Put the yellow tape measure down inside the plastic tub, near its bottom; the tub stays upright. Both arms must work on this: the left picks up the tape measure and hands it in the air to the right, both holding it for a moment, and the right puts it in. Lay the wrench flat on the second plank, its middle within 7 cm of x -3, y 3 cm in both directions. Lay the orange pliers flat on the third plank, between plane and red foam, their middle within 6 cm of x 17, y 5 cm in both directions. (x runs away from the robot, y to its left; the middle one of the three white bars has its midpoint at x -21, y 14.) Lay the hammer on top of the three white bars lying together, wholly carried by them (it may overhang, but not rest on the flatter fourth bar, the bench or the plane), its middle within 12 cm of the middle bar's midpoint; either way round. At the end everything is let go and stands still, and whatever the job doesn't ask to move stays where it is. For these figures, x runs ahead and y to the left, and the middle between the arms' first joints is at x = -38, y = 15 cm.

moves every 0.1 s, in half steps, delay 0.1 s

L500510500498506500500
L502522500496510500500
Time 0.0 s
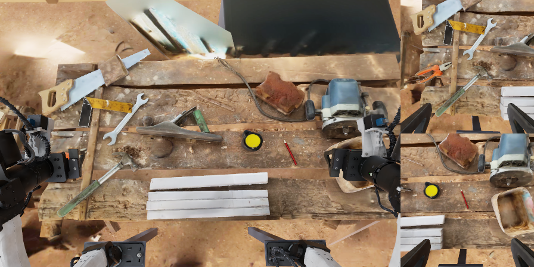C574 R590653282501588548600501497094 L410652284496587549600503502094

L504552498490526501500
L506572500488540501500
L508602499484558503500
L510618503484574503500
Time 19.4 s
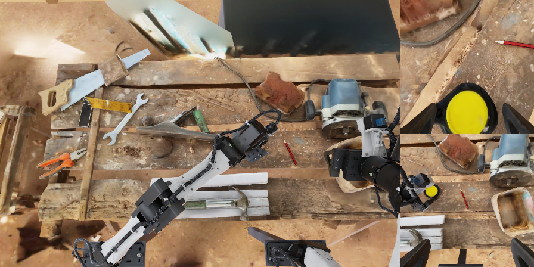C574 R590653282501588548600501497094 L550719309548579538556506417086

L504340526519398456505
L492356527519402462500
L486372523518406469500
L483400519516426477500
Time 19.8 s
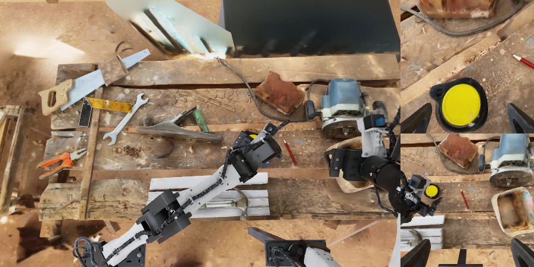C574 R590653282501588548600501497094 L549714309527574561588507453093

L477442514511442487500
L475456508508462493500
L487442511507476489500
L503416512511486483500
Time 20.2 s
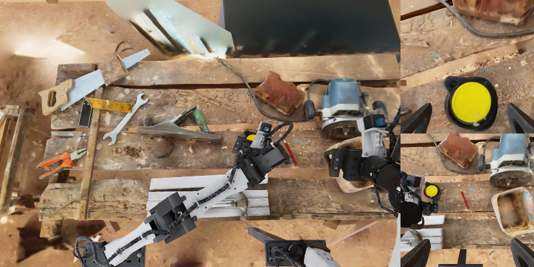C574 R590653282501588548600501497094 L545718309511574566595511472093

L515400513512490477500
L521396514514494477500
L521400512512494477500
L519408511512496479500
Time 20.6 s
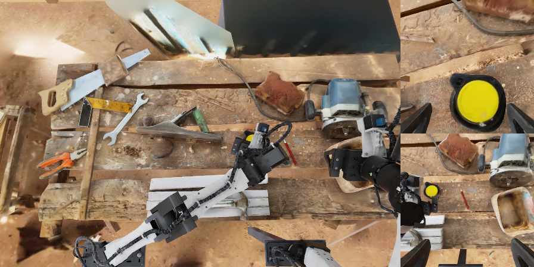C574 R590653282501588548600501497094 L544717309509574567596511475093

L512424505509498483500
L508440501507500489500
L506446502505500490500
L506460502504500494500
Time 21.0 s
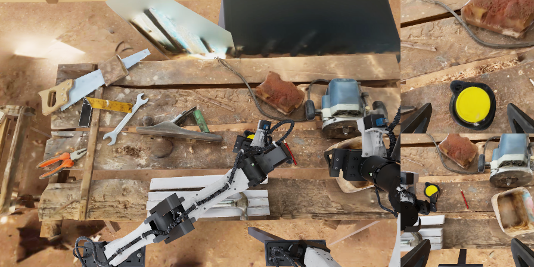C574 R590653282501588548600501497094 L546711310512571569597506477093

L504478502
hold
L496512498
L496514496
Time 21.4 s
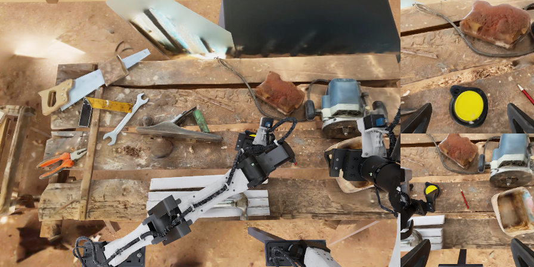C574 R590653282501588548600501497094 L547705311514569571597503478093

L496514498
L498512498
L498512498
L498512498
